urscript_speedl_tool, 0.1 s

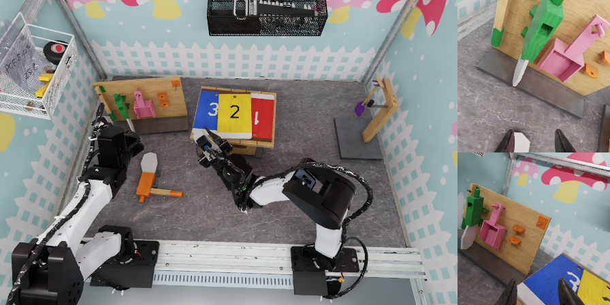R -82 713 460, -54 -8 84, 80 -34 49, 37. L -319 760 474, -12 54 83, 83 -40 38, 35. Camera 922, 0 87 48, 100 0 0

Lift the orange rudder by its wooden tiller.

speedl(in_tool([0.000, 0.000, 0.000, 0.00, 0.00, 0.00]), a=5) # right
rq_move(158) # right
speedl(in_tool([-0.093, -0.028, -0.014, 0.22, -0.48, -0.42]), a=5) # left
rq_move(147) # left
